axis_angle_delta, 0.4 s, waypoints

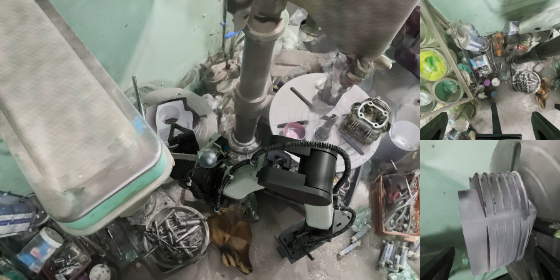R 380 -103 53, 93 -9 -35, -34 4 -94, 92. L 272 356 284, 46 0 -89, 1 -100 1, 94. Camera -11 18 947, 36 -20 -91, -49 -87 0

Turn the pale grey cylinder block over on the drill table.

right position: 1.9 0.1 -0.9; rotation: -0.47 0.37 0.81 1.9; gripper: 7.1
left position: 0.0 0.0 0.0
